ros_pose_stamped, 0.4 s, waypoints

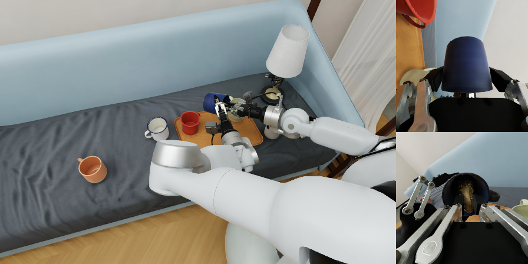R 595 114 197, 70 68 -24, 56 -72 -40, 21. L 612 132 195, 99 -8 -11, 12 19 97, 88. Camera 12 406 974, 52 -17 -84, -31 -95 0
right_pose: {position: {x: 0.5951, y: 0.1137, z: 0.1966}, orientation: {x: -0.777, y: -0.135, z: -0.509, w: 0.347}}
right_gripper: {position: 0.0208}
left_pose: {position: {x: 0.6122, y: 0.1315, z: 0.1953}, orientation: {x: 0.493, y: 0.556, z: 0.403, w: 0.534}}
left_gripper: {position: 0.0881}

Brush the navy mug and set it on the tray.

right_pose: {position: {x: 0.5923, y: 0.1148, z: 0.1954}, orientation: {x: -0.782, y: -0.082, z: -0.487, w: 0.380}}
right_gripper: {position: 0.0000}
left_pose: {position: {x: 0.6114, y: 0.1289, z: 0.1953}, orientation: {x: 0.494, y: 0.555, z: 0.400, w: 0.536}}
left_gripper: {position: 0.0475}
